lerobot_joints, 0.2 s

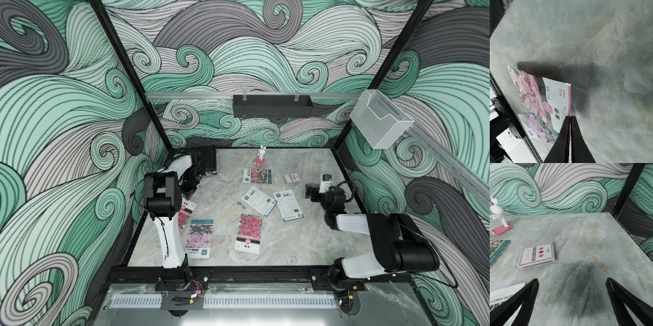R joints -1 90 22 44 1 1, 386 -314 80, 91 -4 -41, -4 -100 1, 90. L joints 2 124 97 -83 -13 -70, 336 351 55, -34 22 -92, 86 -32 -39, 1. Camera -55 60 795, 64 0 -77, 0 -100 0
{"right_j1.pos": -1.4, "right_j2.pos": 90.4, "right_j3.pos": 22.1, "right_j4.pos": 43.6, "right_j5.pos": 1.4, "right_j6.pos": 1.1, "right_grip.pos": 100, "left_j1.pos": 1.9, "left_j2.pos": 124.2, "left_j3.pos": 97.5, "left_j4.pos": -83.0, "left_j5.pos": -13.2, "left_j6.pos": -70.3, "left_grip.pos": 1}

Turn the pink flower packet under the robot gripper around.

{"right_j1.pos": -1.4, "right_j2.pos": 90.4, "right_j3.pos": 22.1, "right_j4.pos": 43.6, "right_j5.pos": 1.4, "right_j6.pos": 1.1, "right_grip.pos": 100, "left_j1.pos": 10.1, "left_j2.pos": 124.0, "left_j3.pos": 98.2, "left_j4.pos": -87.5, "left_j5.pos": -8.9, "left_j6.pos": -73.8, "left_grip.pos": 0}
